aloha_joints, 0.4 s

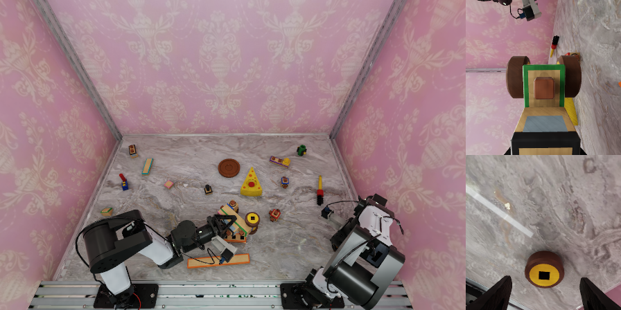R joints -42 80 46 -56 -2 -81, 162 -443 48, 3 2 -100, 63 -77 0, 74. L joints -57 104 21 77 5 89, 215 -49 109, 47 -88 -10, -7 8 -99, 31. Camera -114 -57 872, 64 1 -77, 0 -100 -1
[-0.992, 1.813, 0.373, 1.340, 0.081, 1.556, 0.34, -0.730, 1.393, 0.808, -0.982, -0.042, -1.418, 0.80]

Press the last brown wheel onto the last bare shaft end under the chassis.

[-0.992, 1.813, 0.373, 1.340, 0.081, 1.556, 0.22, -0.748, 1.386, 0.802, -0.985, -0.006, -1.432, 0.81]
